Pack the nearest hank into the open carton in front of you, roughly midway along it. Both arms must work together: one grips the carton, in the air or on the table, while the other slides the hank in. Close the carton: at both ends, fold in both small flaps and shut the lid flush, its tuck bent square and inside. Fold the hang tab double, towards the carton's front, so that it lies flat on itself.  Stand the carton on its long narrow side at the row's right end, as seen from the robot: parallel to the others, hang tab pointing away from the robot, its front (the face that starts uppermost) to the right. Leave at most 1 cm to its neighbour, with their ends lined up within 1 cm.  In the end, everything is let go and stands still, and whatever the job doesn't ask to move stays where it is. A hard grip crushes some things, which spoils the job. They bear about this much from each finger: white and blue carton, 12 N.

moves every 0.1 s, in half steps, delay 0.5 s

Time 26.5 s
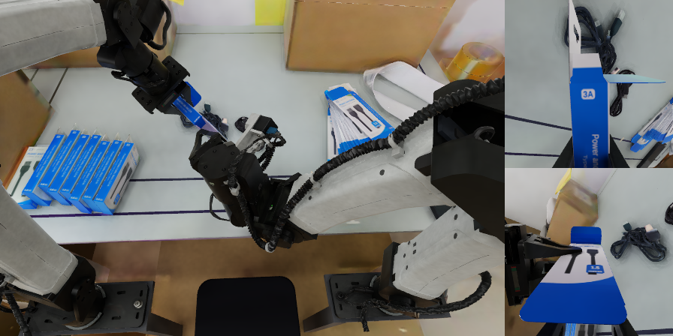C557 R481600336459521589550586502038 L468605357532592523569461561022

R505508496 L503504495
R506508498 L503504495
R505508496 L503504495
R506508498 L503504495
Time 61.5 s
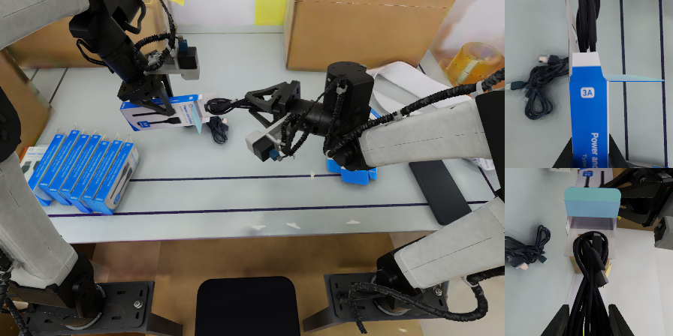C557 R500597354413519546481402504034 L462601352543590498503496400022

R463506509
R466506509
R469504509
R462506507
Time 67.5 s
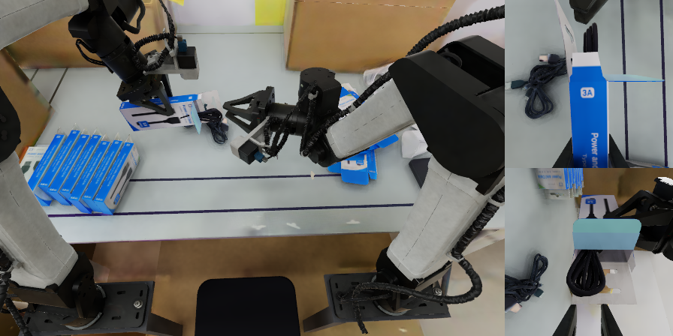C557 R489603354406513530487401503021 L462601353543590498503496400022

R502506499
R502506499
R502506499
R503506500
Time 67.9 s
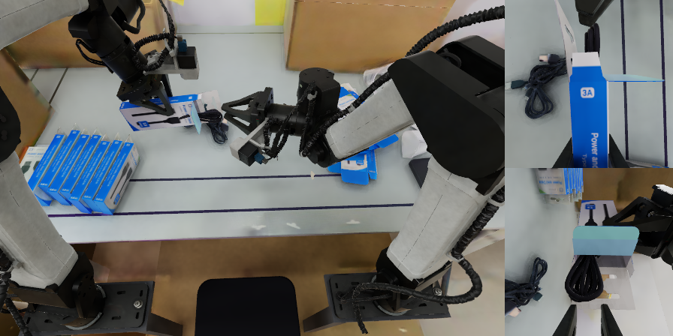C557 R488602353405513528487401502021 L462601353543590498503496400022

R503504500
hold
hold
hold
hold
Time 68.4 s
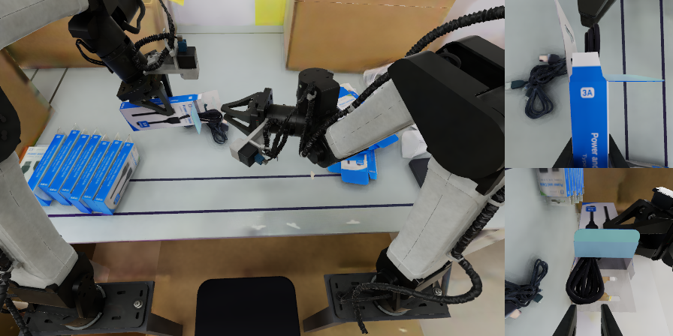C557 R488603353405514528486401503021 L462601353543590498503496400022

R496500501500498500500
R489498499
R483494501
R476488501
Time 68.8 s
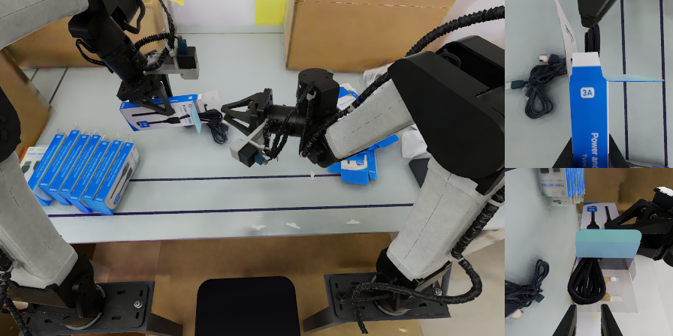C557 R488603353405514528486401503021 L462601353543590498503496400022

R470486504
R469490506
R475494510
R484496512
R486496514500506500500
R483494514500506500500
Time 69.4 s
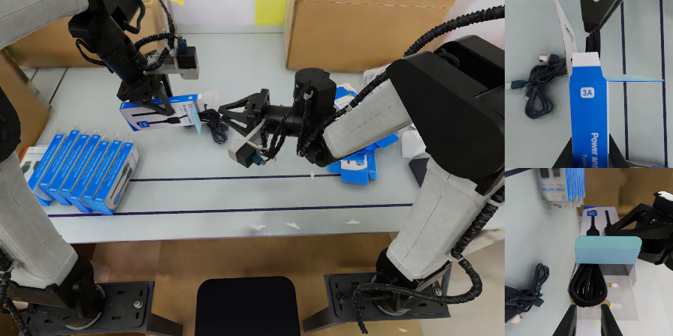C557 R486603352404514525486401503021 L462601353543590498503496400022

R479494512
R479496512500506500500
R487496513500506500500
R493496513500506500500
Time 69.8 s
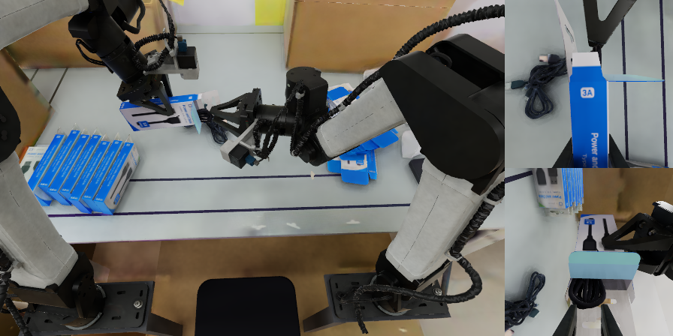C557 R483602351404514523486401502021 L462601353543590498503496400022

R496494514501508502500
R496494514501506502500
R496492514501506502500
R494492512501506502500
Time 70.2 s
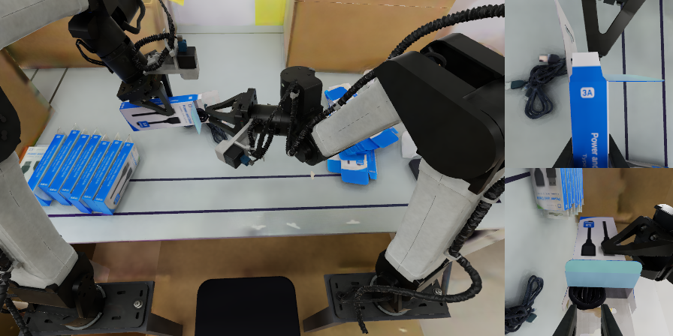C557 R480603351404515523485401502021 L462601352543590498503496400022

R496492511
R498494507
R498496504
R500496503
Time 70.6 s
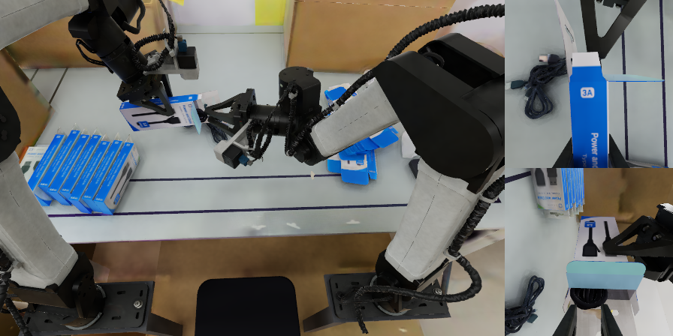C557 R480603351404515524485401503021 L462601352543590498503496400022

hold
hold
hold
R493498501
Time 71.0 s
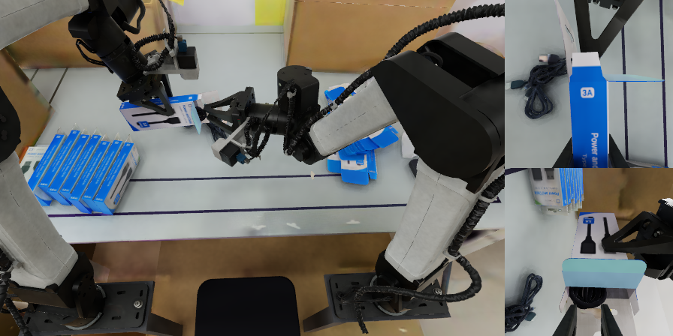C557 R480602353405515526485401503021 L462601352543590498503496400022

R486498501
R486498501
R486498501
R486498501
R487498500
R487498500
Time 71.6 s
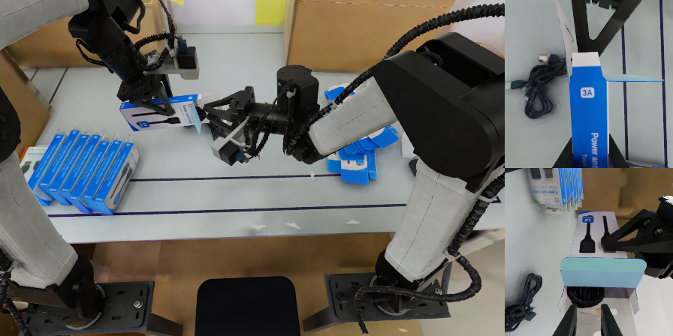C557 R479602353405515526485401503021 L462601352543590498503496400022

R486500501
R488500501
R490498500
R494496499
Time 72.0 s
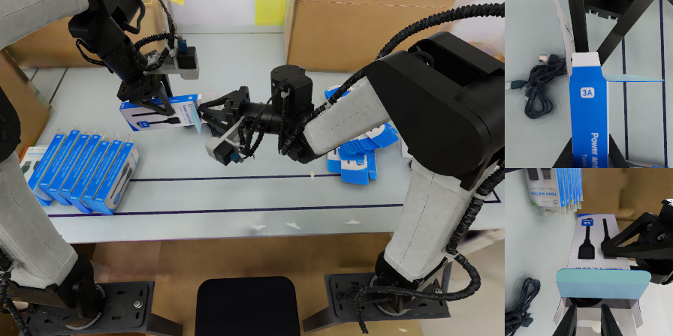C557 R476603353404515525485401503021 L462601352543590498503496400022

R496496498
R496496498
R496498498
R496498498
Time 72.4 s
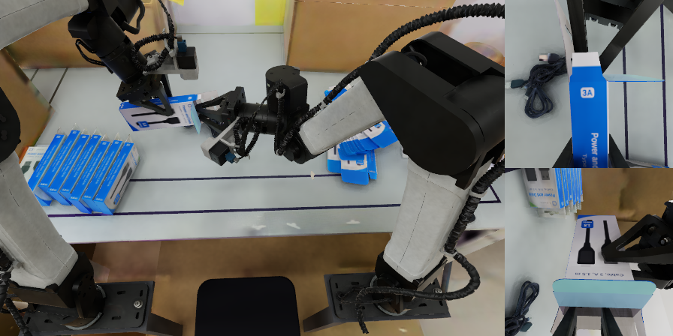C557 R475603353405515526485401503021 L462601353543590498504496400022

R496498498
R499498498
hold
R499496498
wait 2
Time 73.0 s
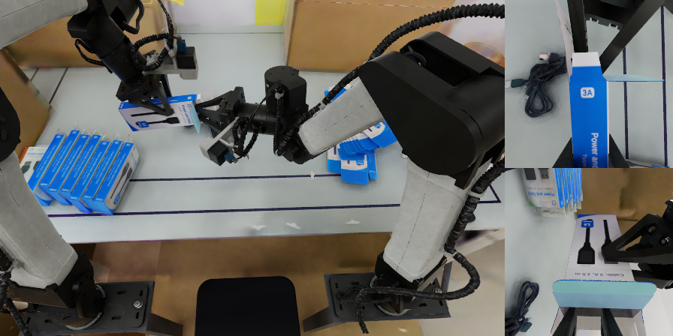C557 R475603353405515526485401503021 L462601353542591498504496400022

hold
R494498499
R489498499
R492498499
R493496498
R496496498 L506498498
R496496498 L504498499
R495496497 L504498499
R495496497 L504498499
R495496497 L504498499
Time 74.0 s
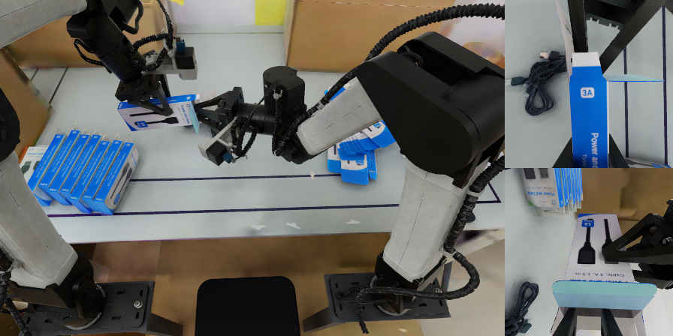C557 R474603353405515527485401503021 L461601353542591499504496400022

R496496498 L504498499
R496496498 L504498499
R496496498 L504498499
R496496498 L504498499
R496496498 L504498499
R496496498 L504498499
R518492494 L504498499
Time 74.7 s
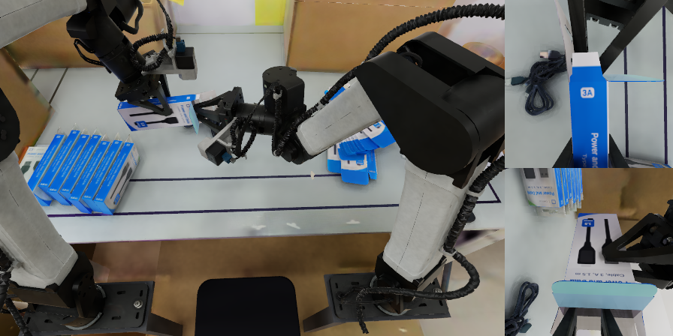C557 R474603353405515527485401503021 L461601353542591498504496400022

R538488490 L504498499
R553484483501506502500 L504498499
R569480478501512502500 L504498499
R572482481500518500508
R568488492500524500508 L486504508503496508500
R555498508499522498527 L479506512503494510500
R546508517496518498522 L479506512503494510500
R539514520495516497534 L480506511503496510500
R533514520495514497523 L485504510502496509500
R526514517495514497535 L488504507502496506500
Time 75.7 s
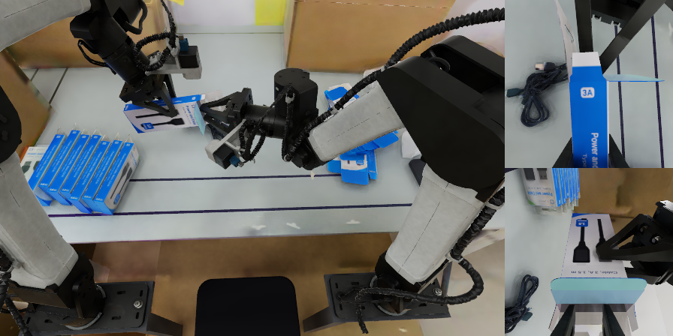C557 R480599350406513531487401501033 L464600351546589496502495400022

R521516517493512498523 L492502506
R512518516493512498512 L495500504
R508518517492512496500
R505520516492512496500
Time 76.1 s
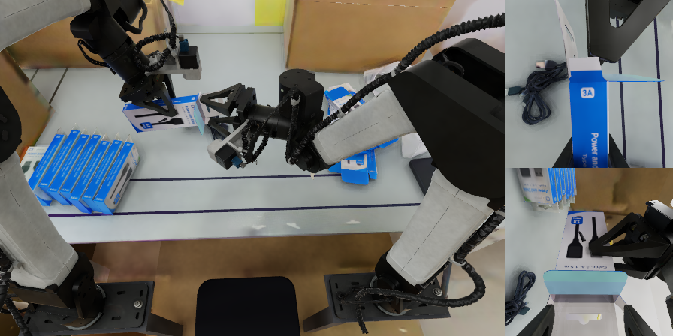C557 R480598350406512533487401500077 L463601352543590497502496400022

R506520518492512496500
R509524518491512495500
R506524518491512495500
R511524517491512495500 L503498498
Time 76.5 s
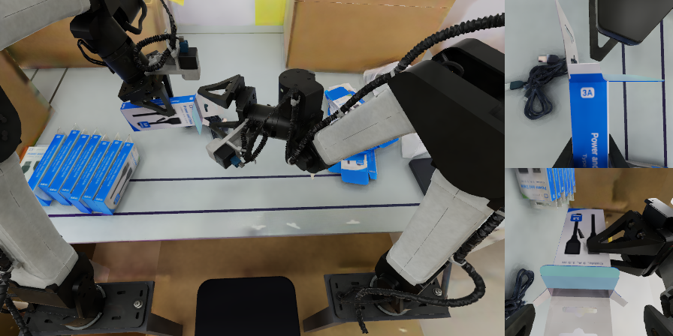C557 R479598350407512534487401499093 L462601352542591498504496400022

R516526518491512495500 L503498498
R519526518491510495500 L505498496
R521526517491510495500 L506498498
R521526517491510495500 L505498496
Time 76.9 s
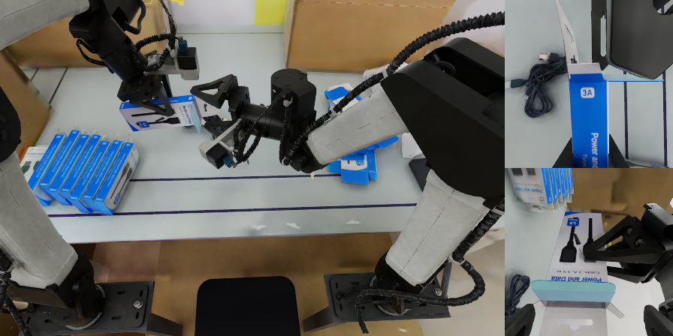C557 R476597350407511534488401499093 L462601353542591498504496400022

R522526515491510495500 L505498496
R521526514491510495500 L505498496
R519524511491508495500 L505498496
R517524509491506495500 L505498496
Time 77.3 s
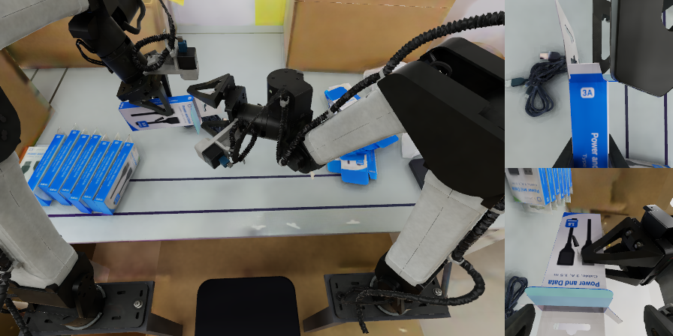C557 R475597350407511535488401499093 L462601353541591499504497400022

R514522504493504495500 L502498496
R509518498495500497500
R503512495
R502508493
R501504494
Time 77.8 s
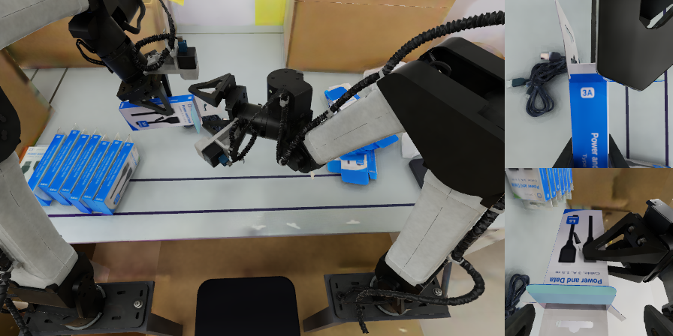C557 R477598352408513537487401501093 L462601353542591499504497400022

R499502496
hold
hold
R499496498
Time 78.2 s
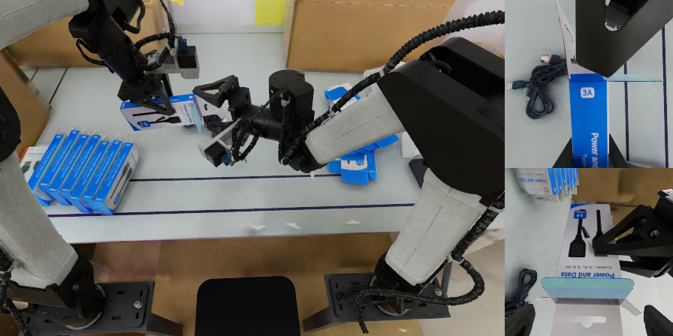C557 R478600352409515538485401504093 L462601353543590499504497400022

R499496498
R499496498
R499496498
R499496498
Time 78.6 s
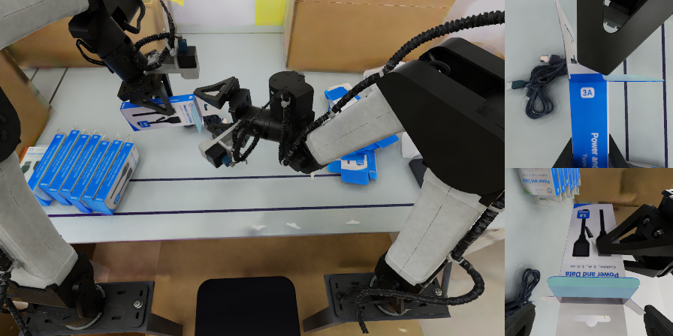C557 R478601352409515538485401504093 L462601353543590498504496400022

R499496498
R509492493
R520488487
R520488474503512500500
R516480462507526502500
R501468463512540503500
R489460470517552505500
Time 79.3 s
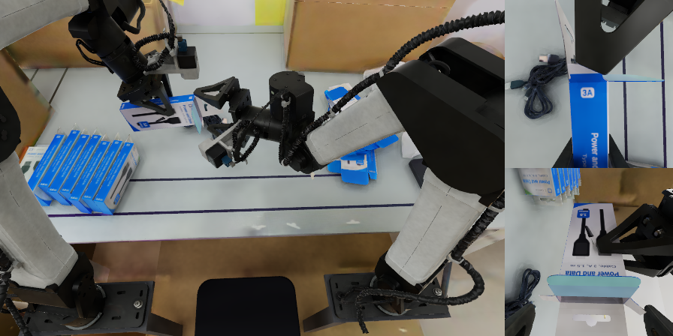C557 R478601352409515538485401504093 L462601352543590498504496400022

R482456494521558507500
R486456511519564508500
R487456526519562508500
R488462533516556510500
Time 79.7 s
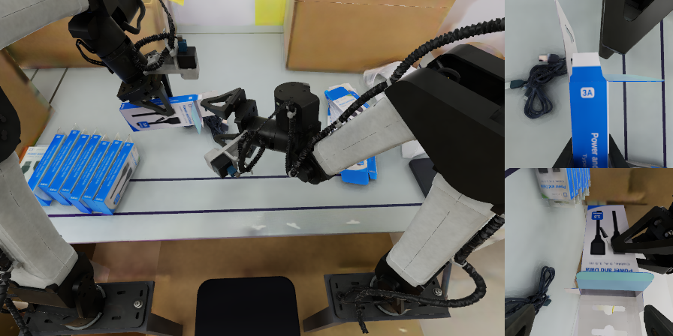C557 R481605345412521542481402508093 L462601352543590498504496400022

R486464537515548509500
R492460535513538510500
R494458531511530511487
R490460526511526511487
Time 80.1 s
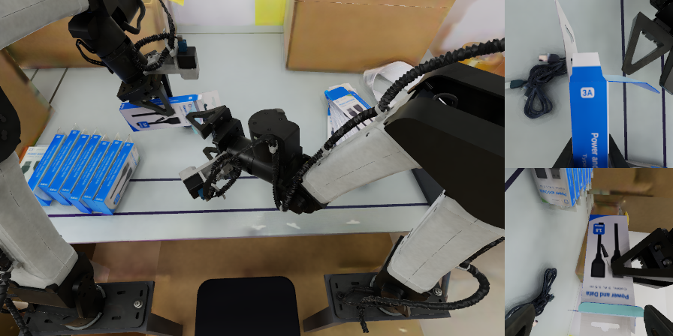C557 R475605340423520560480402506093 L462601352543590498504496400022

R483464524510524513492
R483470521510524510500
R482470519507522509500
R487468516507518509500
